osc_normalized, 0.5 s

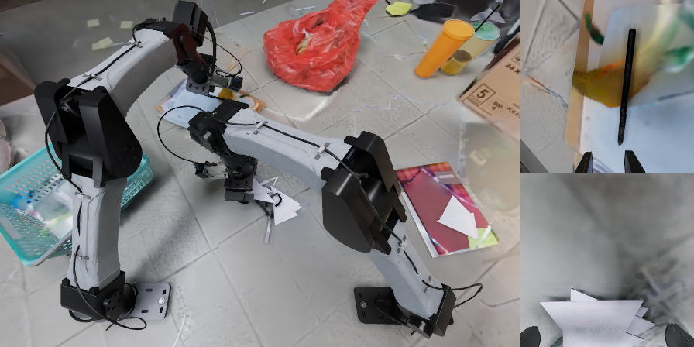R 275 46 22, -6 -12 -99, 100 -8 -5, 92. L 579 163 83, 46 -11 -88, -85 22 -47, 25. Camera 58 7 558, 43 0 -90, 2 -100 0

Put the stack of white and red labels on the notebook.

[0.001, -0.001, -0.065, 0.000, 0.001, 0.000, -1.00, 0.004, -0.002, 0.018, -0.006, -0.008, 0.000, 0.44]
